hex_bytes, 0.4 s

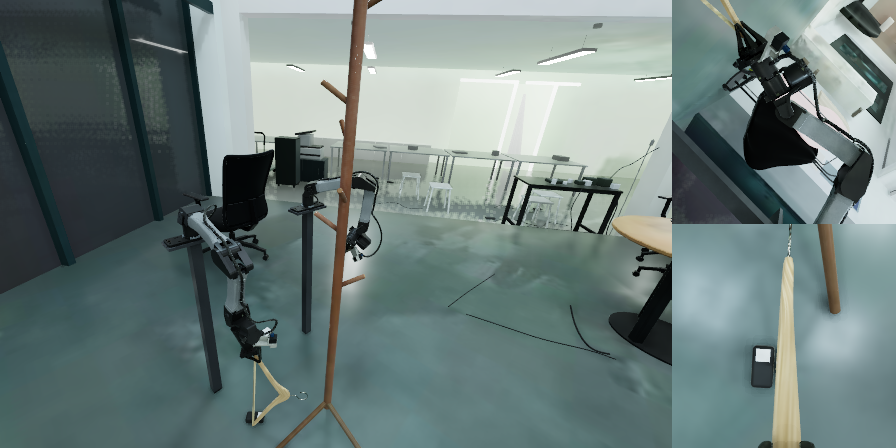R -269 981 876, 37 93 3, 10 -1 -100, 12. L 54 714 1314, -47 32 -82, 47 -70 -54, 59. Camera 1417, 2 38 92, 100 -5 0

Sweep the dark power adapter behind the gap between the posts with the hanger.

84874E82782A7E4819FFF8008008008008008005A6
